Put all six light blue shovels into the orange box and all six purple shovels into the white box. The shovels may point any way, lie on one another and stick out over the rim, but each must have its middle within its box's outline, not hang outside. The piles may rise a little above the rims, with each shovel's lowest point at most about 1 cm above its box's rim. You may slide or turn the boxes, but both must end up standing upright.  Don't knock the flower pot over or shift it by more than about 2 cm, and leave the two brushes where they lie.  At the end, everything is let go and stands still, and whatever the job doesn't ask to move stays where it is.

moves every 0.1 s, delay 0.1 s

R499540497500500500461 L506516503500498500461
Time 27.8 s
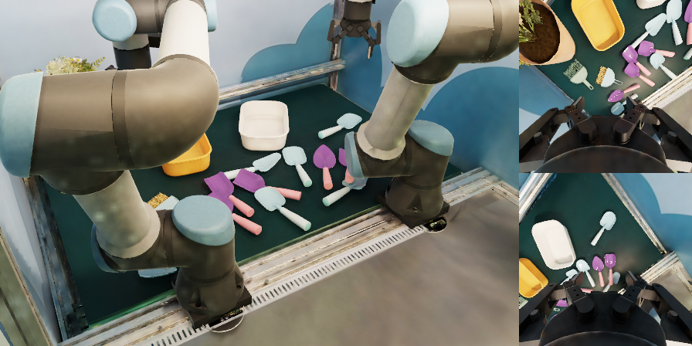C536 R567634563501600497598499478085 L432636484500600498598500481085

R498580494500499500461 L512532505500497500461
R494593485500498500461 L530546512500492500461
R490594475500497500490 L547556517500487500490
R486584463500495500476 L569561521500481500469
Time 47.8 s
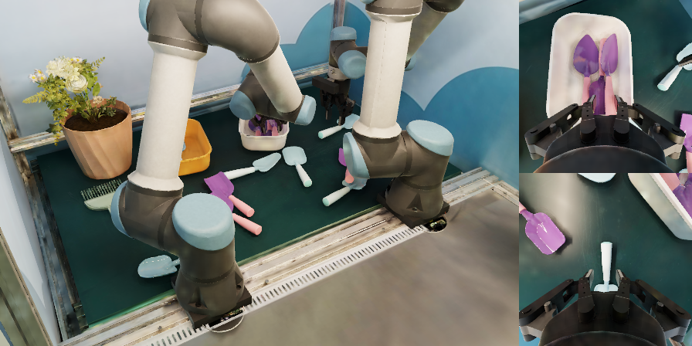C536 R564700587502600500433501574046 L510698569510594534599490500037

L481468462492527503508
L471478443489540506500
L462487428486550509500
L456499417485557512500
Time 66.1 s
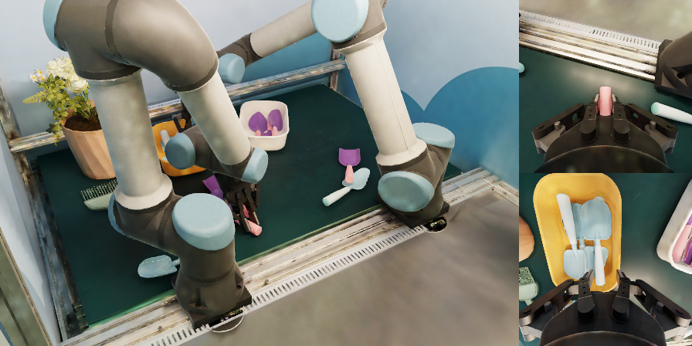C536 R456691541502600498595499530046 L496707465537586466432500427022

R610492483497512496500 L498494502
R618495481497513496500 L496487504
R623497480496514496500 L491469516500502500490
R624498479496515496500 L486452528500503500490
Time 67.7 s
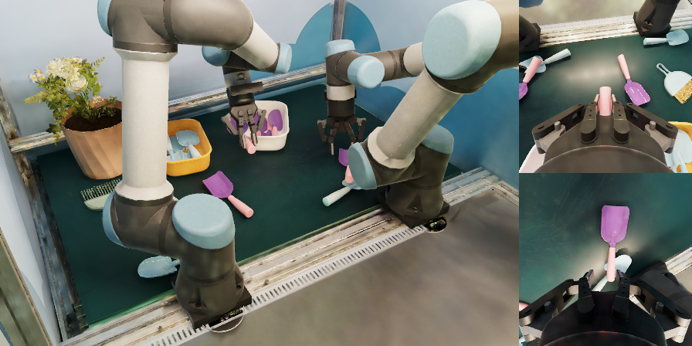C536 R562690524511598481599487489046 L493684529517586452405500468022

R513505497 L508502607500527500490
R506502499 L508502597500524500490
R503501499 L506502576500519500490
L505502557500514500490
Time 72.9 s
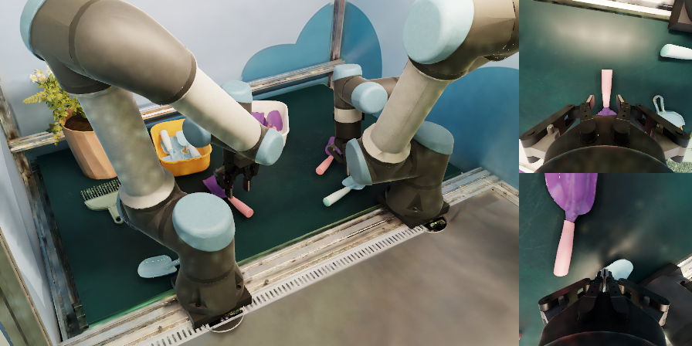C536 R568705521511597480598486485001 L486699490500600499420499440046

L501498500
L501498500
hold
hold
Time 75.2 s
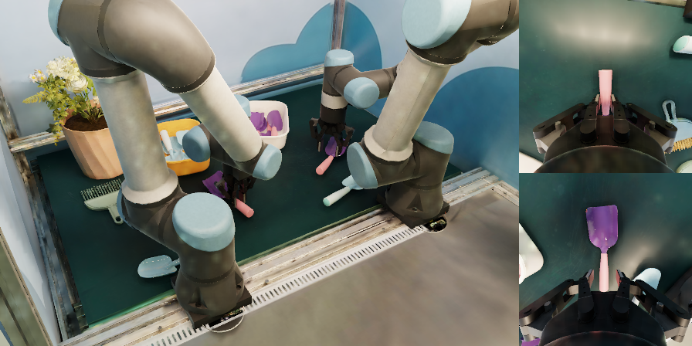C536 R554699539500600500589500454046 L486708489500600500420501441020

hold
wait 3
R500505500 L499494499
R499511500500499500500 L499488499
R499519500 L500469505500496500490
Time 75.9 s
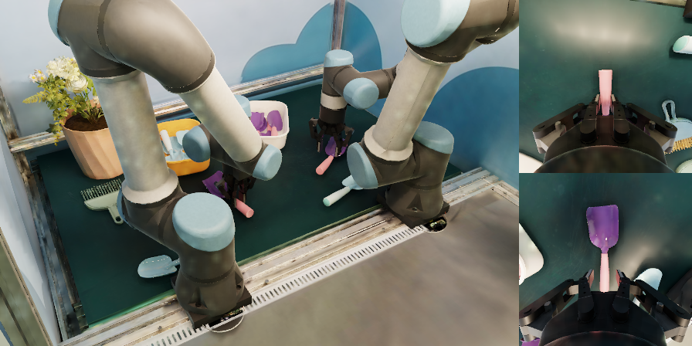C536 R553699539500600500588500453046 L486708489500600500420500441020

R499527499500498500500 L502452513500492500490
R500528498 L504438531500479500490
R500528498 L506429547500468499490
R501519498500499500460 L509437569501453499490
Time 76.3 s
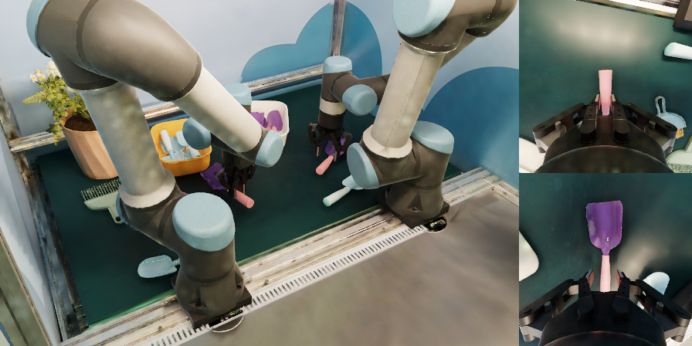C536 R553704540500600500589500454046 L486701491499600500422499437020

R501510498500500500460 L510447586501442499490
R501505498500500500460 L512464599501433500490
R501502498 L512478607501428500490
R501501498499500500469 L513488612500425500490
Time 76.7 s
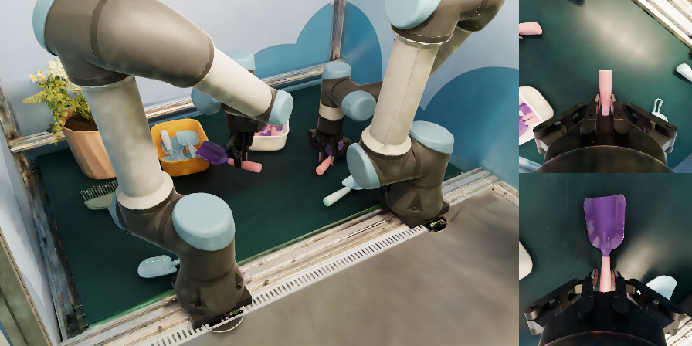C536 R553708540500600500589500455031 L488687507500600500452500412020

R501499497499500500480 L513494614500424500490
R501499497499500500480 L513497615500423500490
R501499497499500500480 L513499615501423500490
R501499498 L513499615501422500490
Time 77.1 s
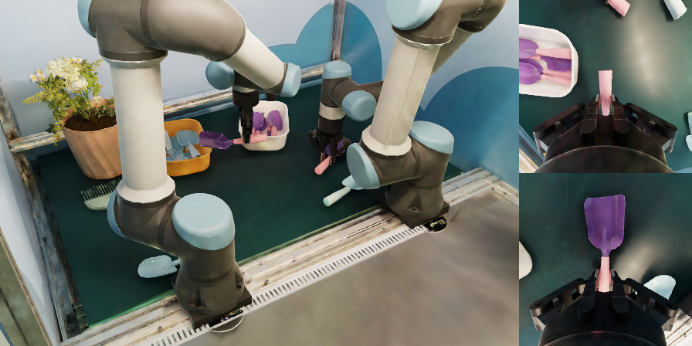C536 R553708539500600500589500455020 L491684537500600500521500402020

L513500615501422500490
L512499614501423500490
L512499614501423500490
L511499605501429500490
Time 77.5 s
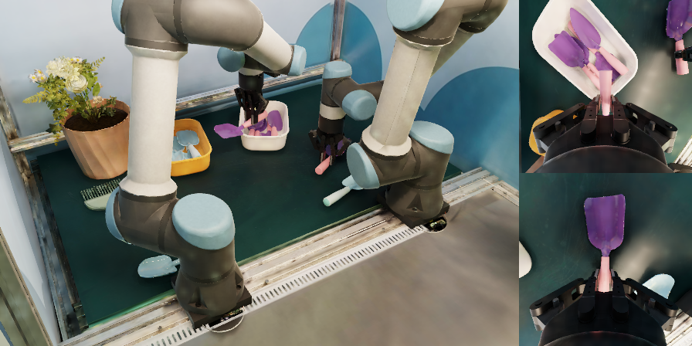C536 R553707539500600500589500455020 L494684564499600500576500435020

L510499596500435499490
L508500575500449499490
L506499557500461499490
L504499537500475500490
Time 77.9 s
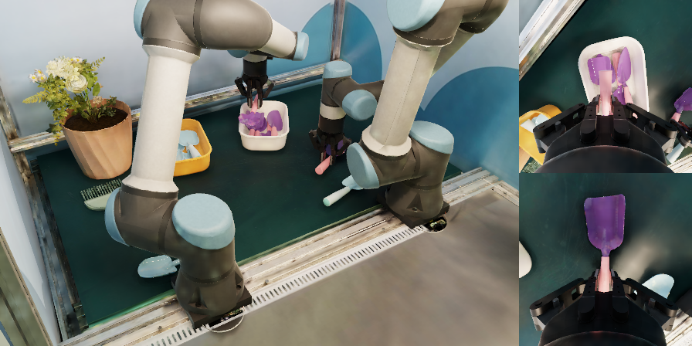C536 R553707539500600500589500455020 L497684587500600500599500483020

L502499522500485500490
L501499512500492500490
L500499507500496500490
L500499504
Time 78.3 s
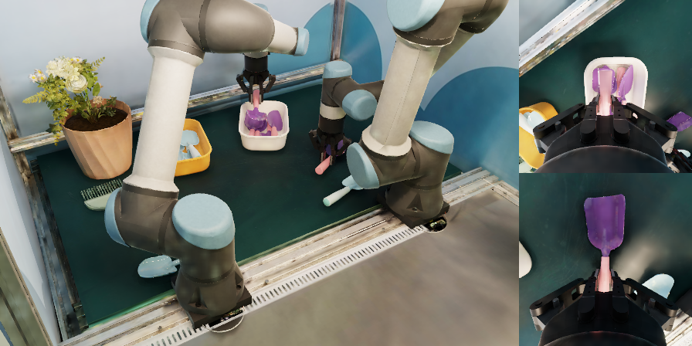C536 R553707539500600500589500455020 L498684594500600500600500499020

L500498503
L500498502
hold
hold
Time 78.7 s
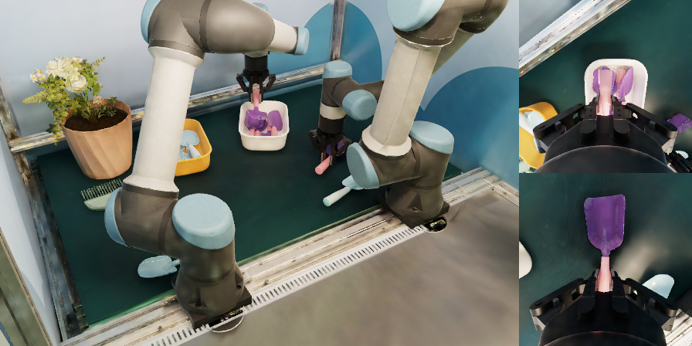C536 R553707539500600500589500455020 L498684594500600500600500501020

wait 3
L501507500501501500490
L503513500501502500490
L503525500
L503535500
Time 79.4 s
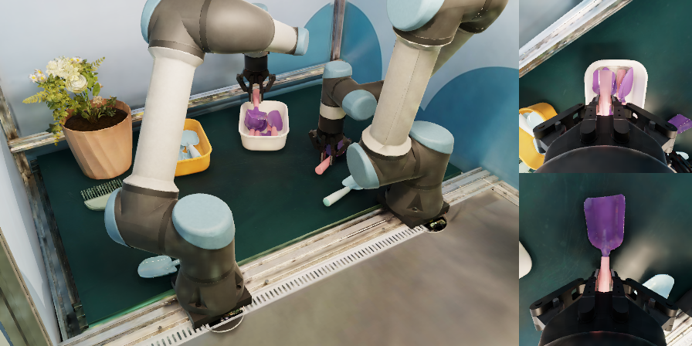C536 R553707539500600500589500455020 L498685595500600500600500500020

L503539499
L502540499
L502534499
L501527499
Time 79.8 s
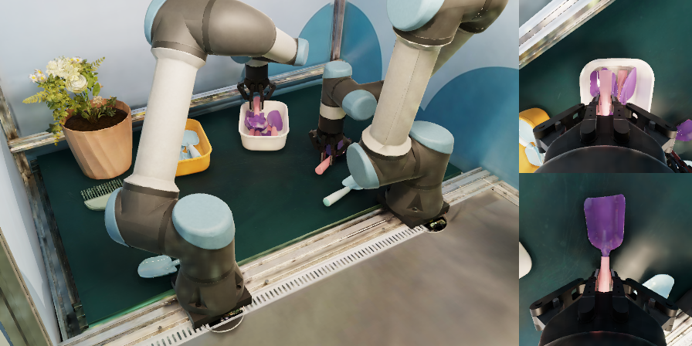C536 R553707539500600500589500455020 L498693595500600501600500500020

L501519499
L501513498
L501508498500501500518
L501504498500501500518
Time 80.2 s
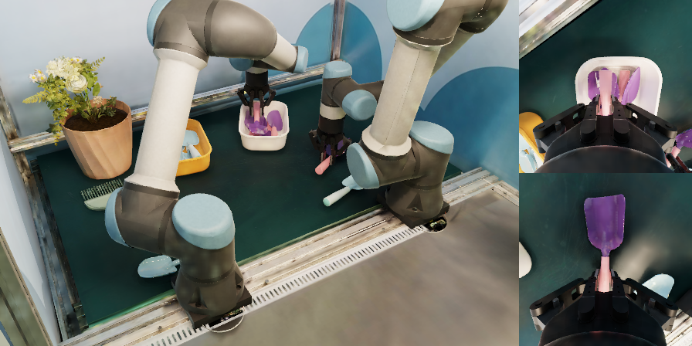C536 R553707539500600500589500455020 L498698595500600501600500500020

L501496498500501500518
L501489499499501500518
L497470494499501500517
L494452489
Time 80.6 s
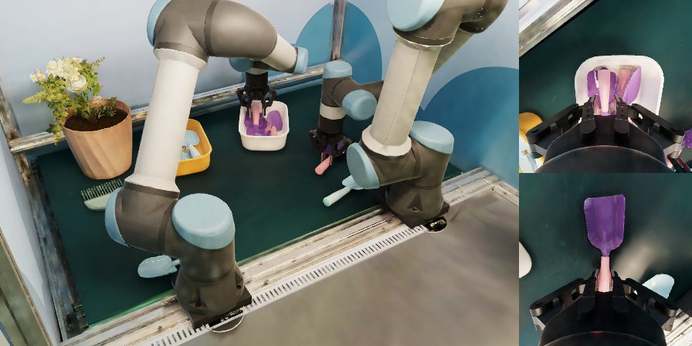C536 R553707539500600500589500455020 L498698595500600500600500499037

R500494500 L483429475
R500488500 L472413462
R495469504500498500490 L458404443501500500508
R490452510501497500490 L447401428501499500508
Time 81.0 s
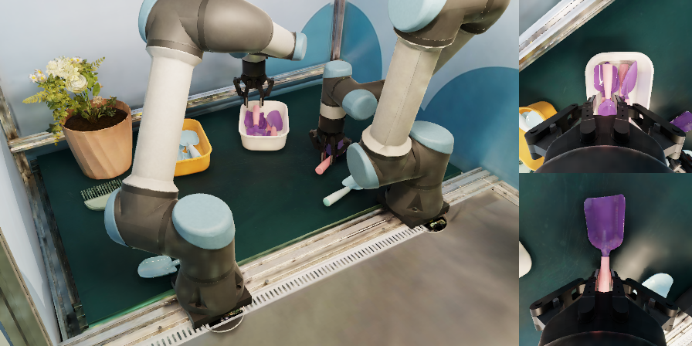C536 R553706538500600499589500455020 L495684590500600500600500498038

R475437523501492500490 L439411417501499500508
R463426535501488500490 L433423410501499500508
R445433551501482500490 L431445406
R431442564500478500490 L430463404
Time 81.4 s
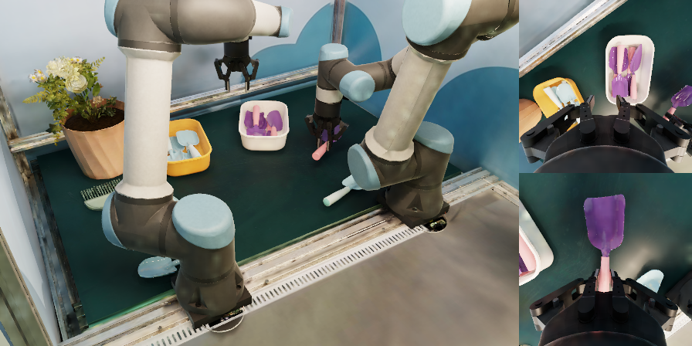C536 R549694543500600500591500460020 L481663572500600500600500499046

R421460573500475500490 L429478403
R414475578500473500490 L429488403
R417489574500474500490 L429493403
R423498569500476500490 L429496403
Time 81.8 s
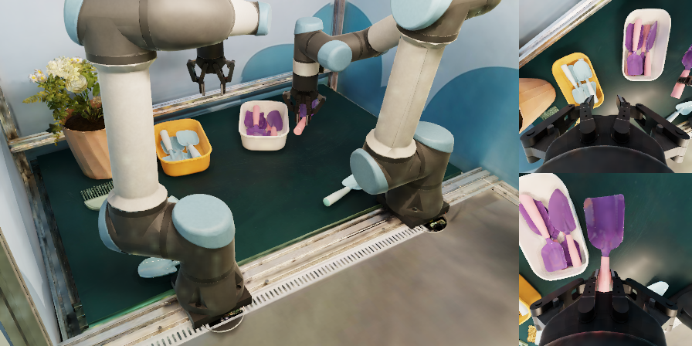C536 R531683559500600499598500478020 L464656549500600500600500499046

R438509555500481500490 L430498403
R453517543500485500490 L430499403
R469525528501490500490 L430499403
R481532517501494501490 L430499403
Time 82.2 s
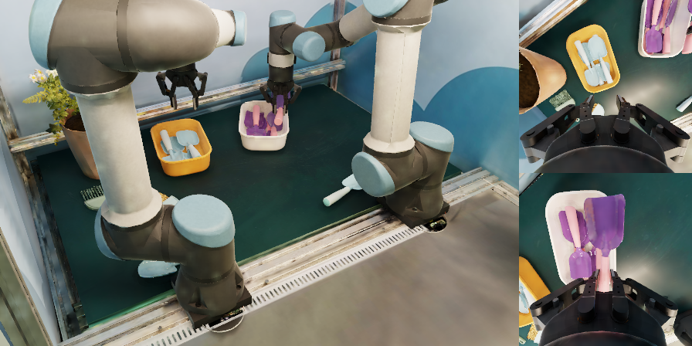C536 R516684573501600499600499495020 L447656526500600500600500499046

R490533510501497501490 L430499403
R494534506 L431499403
R497529503 L431500404
R498524501 L432500404500499500500
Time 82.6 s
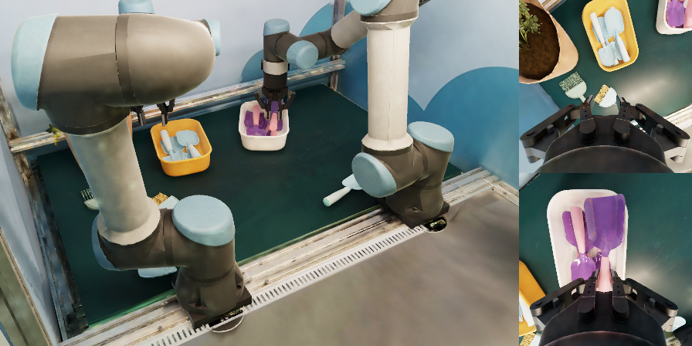C536 R512692576500600500600500499020 L430655503500600501600500499046

R499517501 L438500412
R499511500 L443500419
R500506500500500500518 L456499436
R500502500500500500518 L467499450
